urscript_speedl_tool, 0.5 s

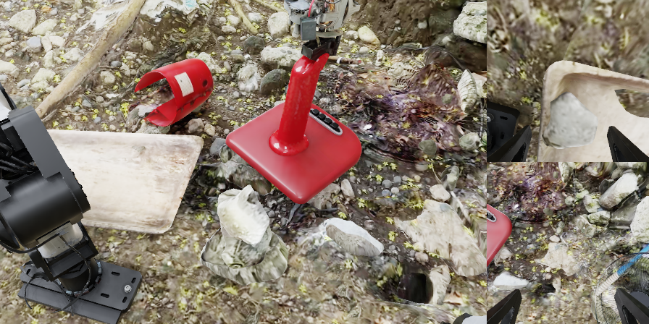R 419 486 440, 12 88 46, 96 1 -27, 95. L -385 716 485, -8 100 3, -8 -4 100, 77. Camera 779, 0 79 62, 100 0 0

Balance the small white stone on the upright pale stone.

speedl(in_tool([0.000, 0.000, 0.000, 0.00, 0.00, 0.00]), a=5) # right
rq_move(0) # right
speedl(in_tool([-0.001, -0.001, 0.018, 0.00, 0.00, 0.00]), a=5) # left
rq_move(50) # left
